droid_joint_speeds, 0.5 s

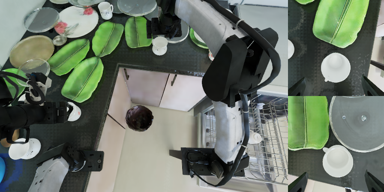R joints 23 135 129 -61 8 16, 513 -63 114, 40 4 -91, 9 -100 0, 92. L joints 26 46 40 -63 11 24, 171 312 119, 41 0 -91, 1 -100 0, 92. Camera 54 -3 553, 36 2 -93, 2 -100 -1

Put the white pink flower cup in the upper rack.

[-0.02, 0.13, -0.18, 0.32, 0.00, -0.02, 0.00, -0.09, 0.09, -0.42, 0.52, -0.04, -0.08, 0.00]
